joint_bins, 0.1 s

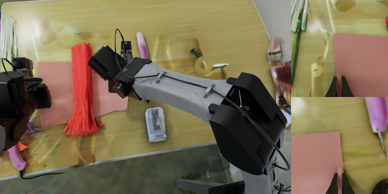R joints 42 129 93 -35 23 46, 408 -28 14, 47 -9 -88, -14 -99 2, 8. L joints -11 106 42 20 -6 -6, 419 246 14, 71 -4 -70, -5 -100 1, 9. Camera 121 15 632, 33 -14 -93, -18 -98 9

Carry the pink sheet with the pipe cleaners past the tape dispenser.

128 126 130 124 129 128 0 128 123 130 121 128 128 0
